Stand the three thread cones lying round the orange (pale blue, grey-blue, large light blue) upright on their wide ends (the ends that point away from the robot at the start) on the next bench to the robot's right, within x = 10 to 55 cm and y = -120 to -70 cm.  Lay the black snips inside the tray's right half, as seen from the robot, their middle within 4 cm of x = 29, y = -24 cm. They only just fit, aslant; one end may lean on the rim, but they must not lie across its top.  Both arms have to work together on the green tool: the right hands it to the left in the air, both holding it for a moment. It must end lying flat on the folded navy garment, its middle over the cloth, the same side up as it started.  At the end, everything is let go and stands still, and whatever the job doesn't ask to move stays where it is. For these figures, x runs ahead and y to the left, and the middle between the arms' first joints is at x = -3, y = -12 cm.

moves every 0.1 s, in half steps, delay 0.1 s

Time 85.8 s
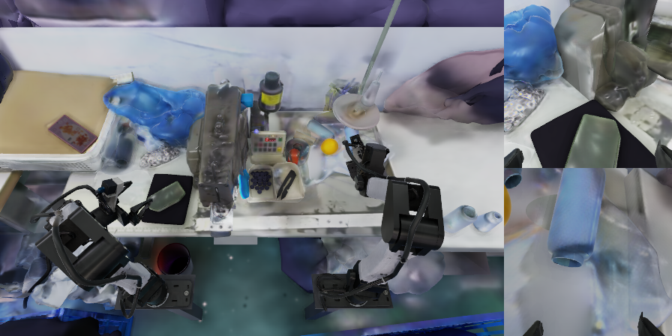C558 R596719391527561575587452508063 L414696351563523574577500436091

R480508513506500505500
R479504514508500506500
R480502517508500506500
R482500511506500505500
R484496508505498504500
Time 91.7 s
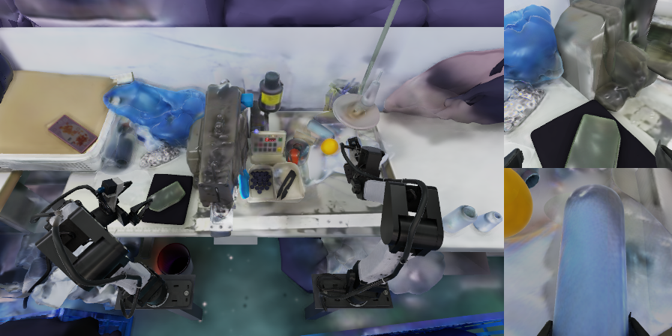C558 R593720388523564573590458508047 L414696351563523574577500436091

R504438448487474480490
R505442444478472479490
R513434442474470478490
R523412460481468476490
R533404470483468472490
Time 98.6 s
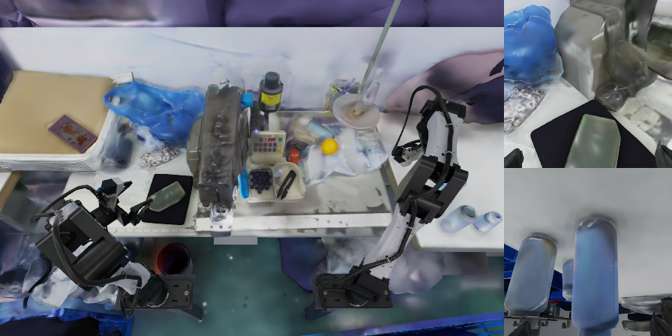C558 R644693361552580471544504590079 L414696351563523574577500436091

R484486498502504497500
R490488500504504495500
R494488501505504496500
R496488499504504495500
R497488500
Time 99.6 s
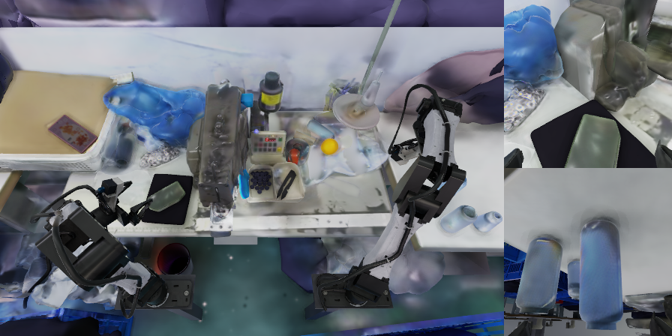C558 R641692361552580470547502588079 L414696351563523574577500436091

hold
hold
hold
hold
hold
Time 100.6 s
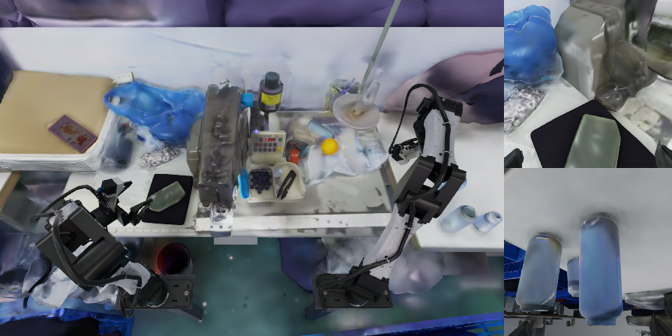C558 R641691361553580470547502588079 L414696351563523574577500436091

hold
hold
hold
hold
hold
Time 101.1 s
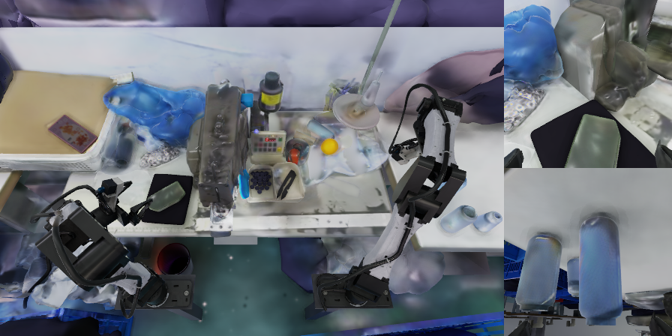C558 R641691361553580470547502588079 L414696351563523574577500436091

done
